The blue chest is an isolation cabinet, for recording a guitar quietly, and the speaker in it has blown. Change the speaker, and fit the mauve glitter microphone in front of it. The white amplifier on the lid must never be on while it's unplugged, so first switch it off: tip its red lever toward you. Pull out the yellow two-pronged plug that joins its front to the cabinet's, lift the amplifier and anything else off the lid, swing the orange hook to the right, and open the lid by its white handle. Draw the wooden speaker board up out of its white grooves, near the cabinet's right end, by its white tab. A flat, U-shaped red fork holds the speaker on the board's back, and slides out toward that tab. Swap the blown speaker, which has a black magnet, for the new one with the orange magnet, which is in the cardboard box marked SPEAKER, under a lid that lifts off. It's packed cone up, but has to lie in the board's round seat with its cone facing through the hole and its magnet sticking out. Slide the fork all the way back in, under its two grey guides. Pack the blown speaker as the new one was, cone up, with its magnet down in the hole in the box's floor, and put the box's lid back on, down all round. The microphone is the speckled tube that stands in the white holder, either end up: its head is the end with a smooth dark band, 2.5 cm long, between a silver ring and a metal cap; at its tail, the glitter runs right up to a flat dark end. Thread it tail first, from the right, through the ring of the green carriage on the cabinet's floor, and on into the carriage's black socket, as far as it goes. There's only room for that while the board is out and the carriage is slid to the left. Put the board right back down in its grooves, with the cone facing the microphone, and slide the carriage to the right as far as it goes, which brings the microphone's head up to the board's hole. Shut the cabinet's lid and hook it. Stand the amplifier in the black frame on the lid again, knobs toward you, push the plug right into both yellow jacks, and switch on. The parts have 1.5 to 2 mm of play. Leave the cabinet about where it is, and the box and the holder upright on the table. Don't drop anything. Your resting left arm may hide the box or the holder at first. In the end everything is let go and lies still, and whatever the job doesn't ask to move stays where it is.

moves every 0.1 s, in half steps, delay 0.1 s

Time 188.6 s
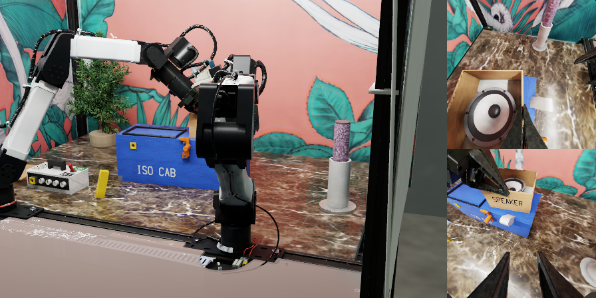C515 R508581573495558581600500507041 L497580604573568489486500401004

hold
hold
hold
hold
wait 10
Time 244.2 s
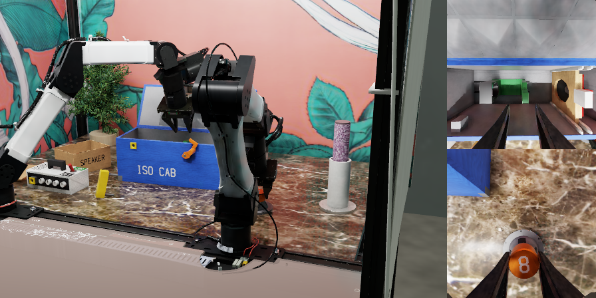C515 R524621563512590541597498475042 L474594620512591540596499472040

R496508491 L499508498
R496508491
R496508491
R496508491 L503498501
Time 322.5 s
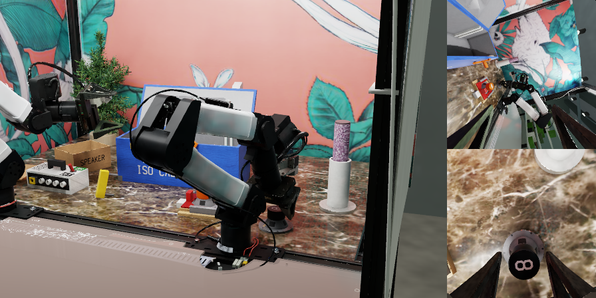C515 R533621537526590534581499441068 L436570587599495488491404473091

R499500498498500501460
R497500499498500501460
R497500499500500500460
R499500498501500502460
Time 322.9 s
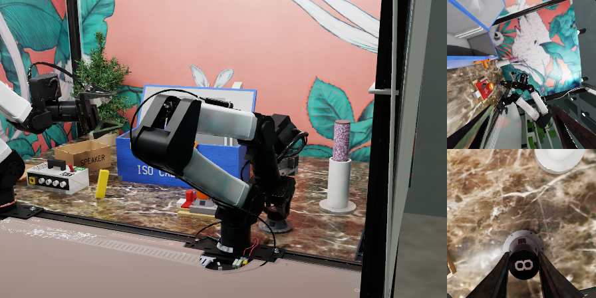C515 R533621537526590534581499441042 L436570587599495488491404473091

R499502498499500503460
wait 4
R499476498
R499450498
R497420499
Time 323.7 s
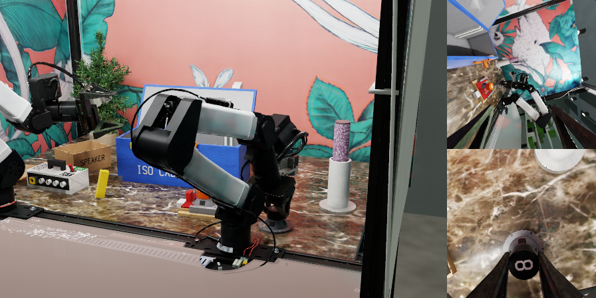C515 R533620536524591532581499441042 L436571587599495488492404473091

R503396503
R496366508526518501490
R489350506545538507490
R460352519564536517490
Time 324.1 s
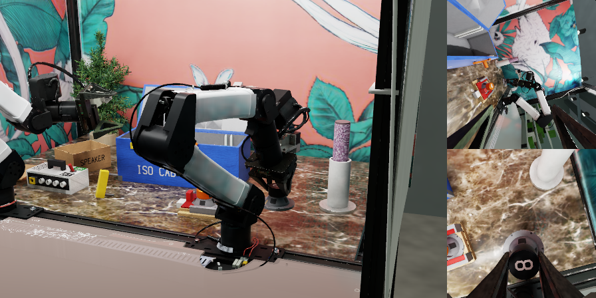C515 R534605537527589536578501438042 L436571587599495488492404473091

R434360535576524525490
R398398560577494539490
R376424579576470548490
R356438595572452556490
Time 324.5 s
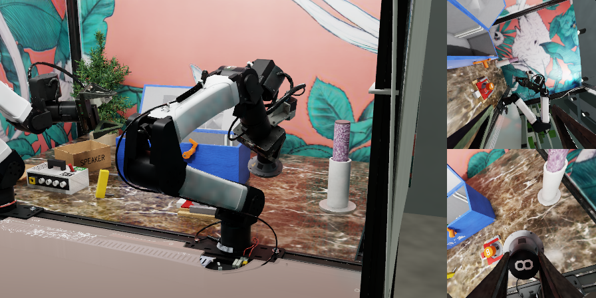C515 R522585543520572566572535440042 L436571587599495488492404473091

R351442603570442561490
R351436609565442570490
R354422613562444573490
R351406616557444577490
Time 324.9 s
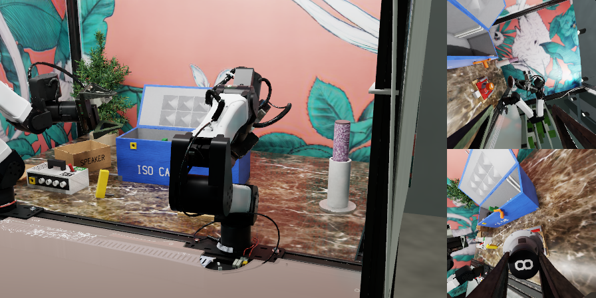C515 R498586557474555579568569475042 L436571587599495488492404473091

R348398617551442579490
R349390615547444580490
R347378609547442580490
R341368605547440580490
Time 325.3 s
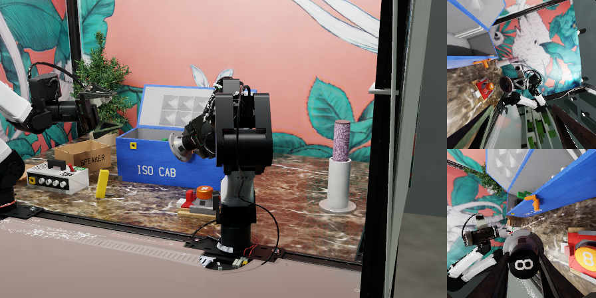C515 R476586573439536570543590491042 L436571587599495488492404473091

R330364605544434582490
R369372573544448565490
R409366547546462549490
R454366519548476536490
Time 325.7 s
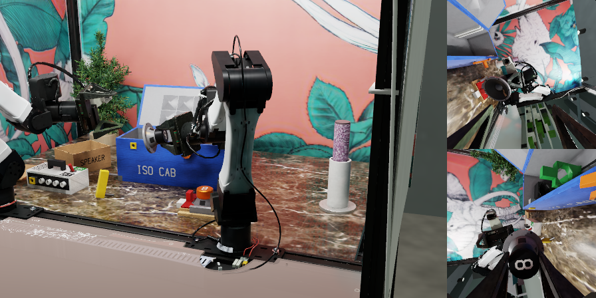C515 R457585586419517555518598496042 L436571587599495488492404473091

R485378499545488522490
R492404496537492514490
R497426497529494508490
R497434499526496507490
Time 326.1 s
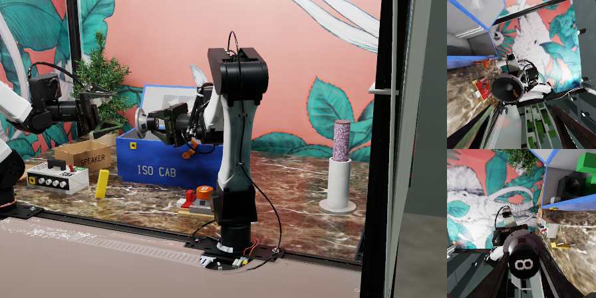C515 R455577587416506553511599506042 L436571587599495488492404473091

R497442499524498506490
R500460500517500504490
R502480499509500501490
hold
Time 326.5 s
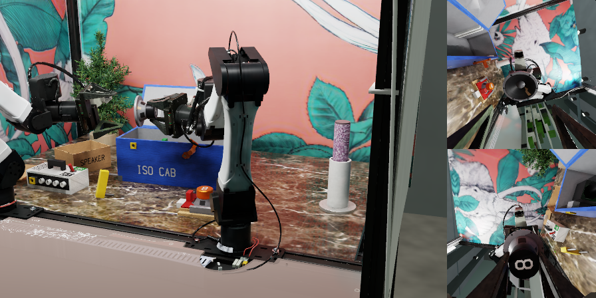C515 R455569586415498552507598517042 L436571587599495488492404473091

R501504502
R501506502
R501506502
R501506504
R501506504
R501504502
R501506502
R501506502
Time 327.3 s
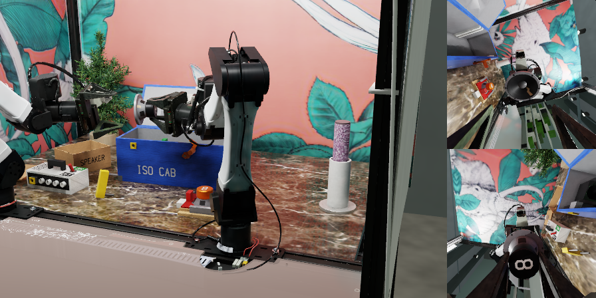C515 R455569586415498552508598517042 L436571587599495488492404473091

R501504502
hold
hold
hold
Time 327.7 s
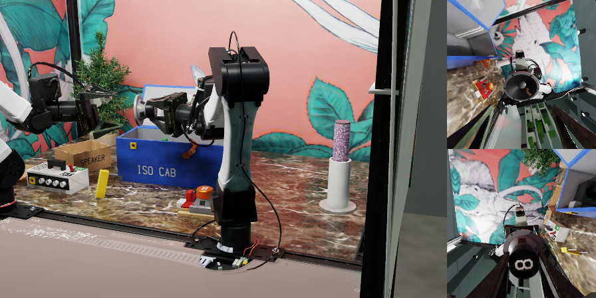C515 R455570586415498552508598516042 L436571587599495488492404473091

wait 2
L510500498
L522500496
L530500495
L533502503
L533504507503494501500
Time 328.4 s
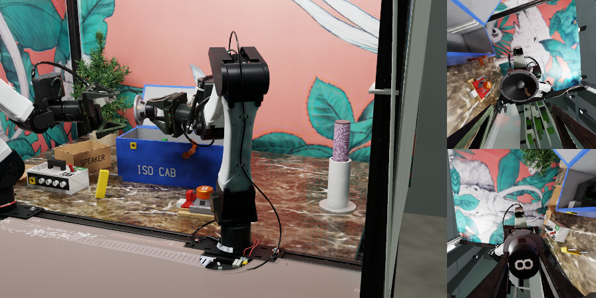C515 R455570586415498552508598516042 L439570584599494484491404474091

L533504509503492501500
L530504510502492499500
L526506512502492499500
L524504512502492499500
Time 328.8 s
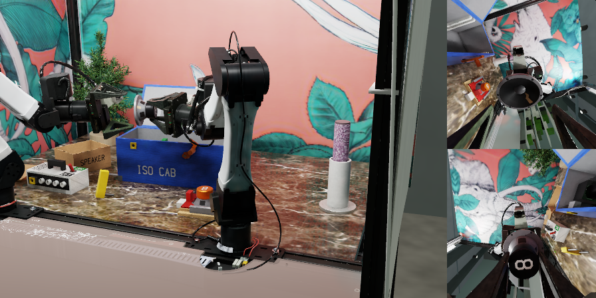C515 R455570586415498552508598516042 L443571584599495484491404475091

L522496509506494498500
L522492509507494495500
L520494507507494497500
L516498509506494498500
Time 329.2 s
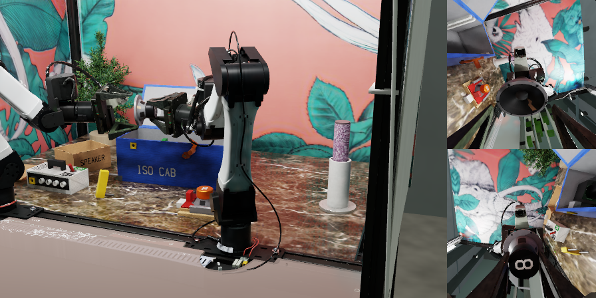C515 R455570586415498552508598516042 L447571584599496485492403475091

L515496507506494498500
L518498508504494499500
L515500507504496499500
L510502509504496499500
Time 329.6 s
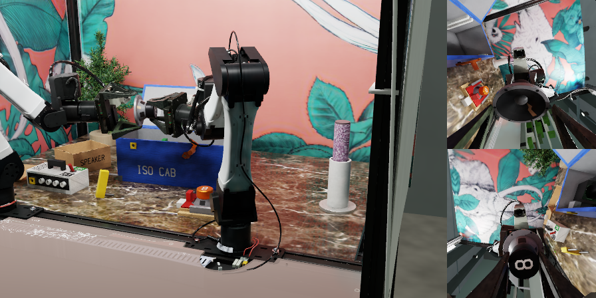C515 R455570586415498552508598516042 L449570584599495486492404474091

L505502509504494499500
L503498507504496499500
L503498507506496498500
L502498506506496498500
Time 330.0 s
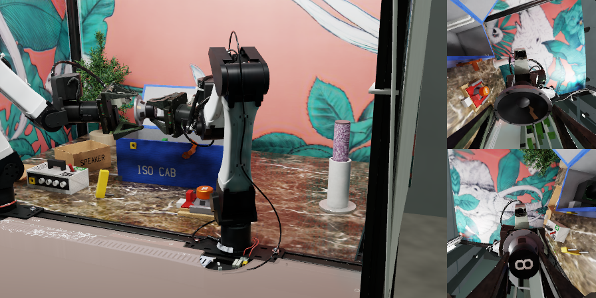C515 R455570586415498552508598516042 L450571584599496486492404474091

L502498506
L501498504
hold
hold
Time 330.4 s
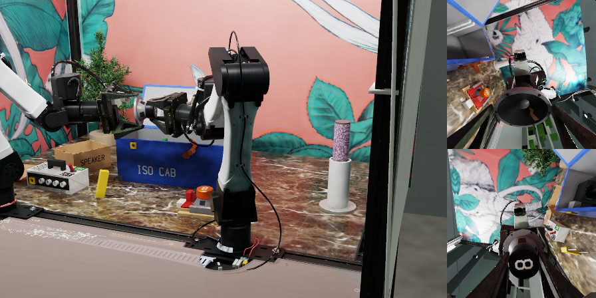C515 R455570586415498552508598516042 L450570585599495488492404473091

hold
hold
L500500500498500501460
L500500500498500501460
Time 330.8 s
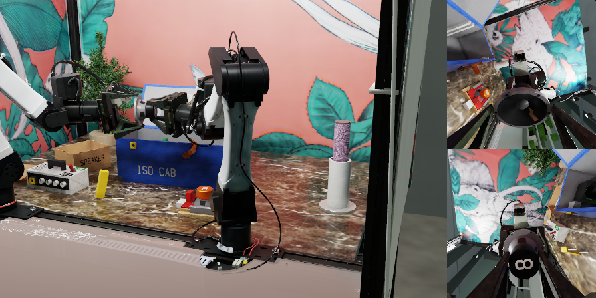C515 R455570586415498552508598516042 L450570585599495488492404472080

L500500500498502501460
L500500500498500501460
L500500500498500501460
hold
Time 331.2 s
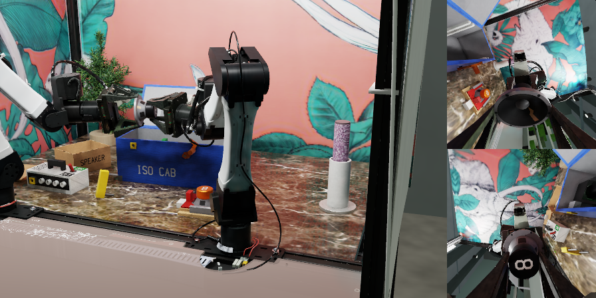C515 R455570586415498552508598516042 L450570585599495488492404472080

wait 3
R500500500500500500529
R500500500500500500529
R500500500500500500526
R500504500
R499508498 L500494500
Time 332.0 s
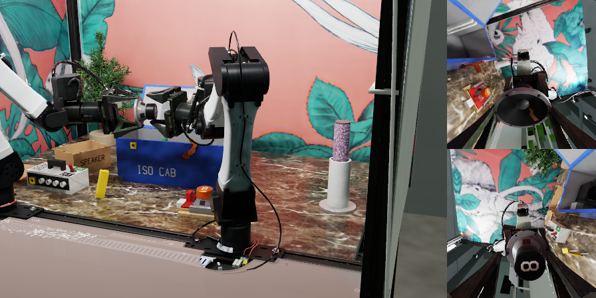C515 R455569586415497552508598518070 L450571585599496488493404474080

R499508498 L500494500
R502508499 L500494500
R502508499 L500494500
R500508500 L500494500
R499508498 L500494500
R499508498 L500494500
R502506499 L500496500
R502506499
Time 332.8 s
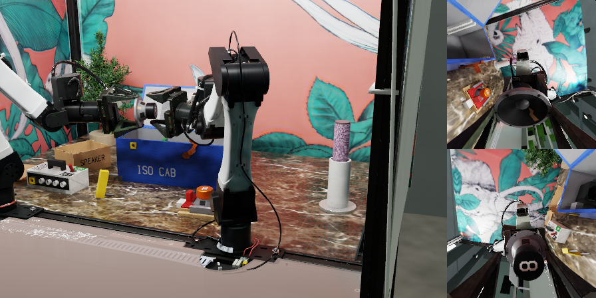C515 R455569586415497552508598518070 L450571585599496488493404473080

R502506499
R499506498
R499506498
R499506498
R500506500
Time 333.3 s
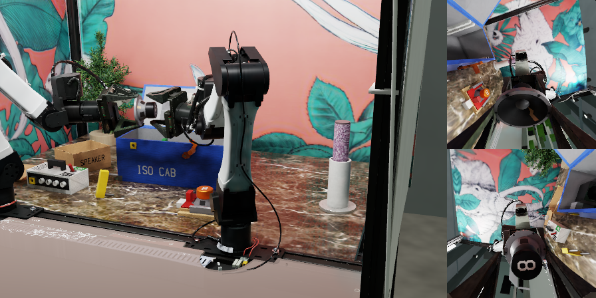C515 R455569586415498552508598517070 L450570585599495488492404473080

hold
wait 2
R533500496
R567498492
R613504481511524489500
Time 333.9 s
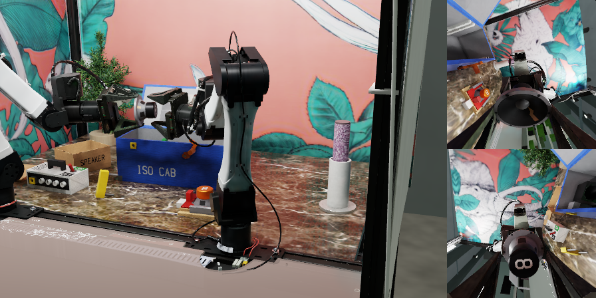C515 R459571587416499554509598515070 L450570585599495488492404473080

R632500465526544479500
R643506455536562461500 L481502501
R652512462540578448500 L461504504
R662524471530588437500 L439502531490482512490
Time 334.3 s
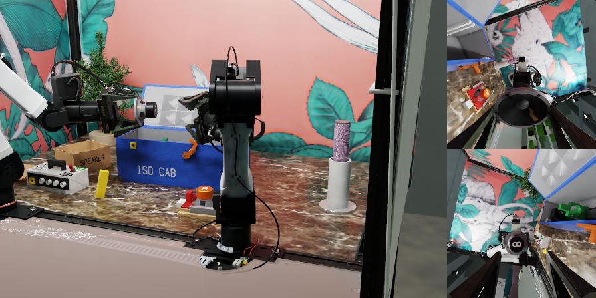C515 R483570580436498576528593526070 L449569586599494489492404472080

R668538475520594433500 L425508556476462526490
R673546471507596427500 L416516579460446543490
R675556466496596427500 L413530599448434556490
R675558453483596425500 L409546616437426566490
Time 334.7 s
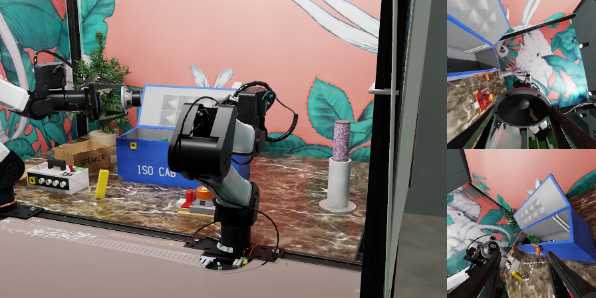C515 R509572574481499598568573513070 L437562597599502513505403478080

R674558445474594426500 L403564616430426569490
R672554435464592426500 L395578608425430573490
R670552430455590427500 L391580601422432572490
R668546424446584431500 L389578591424440571490
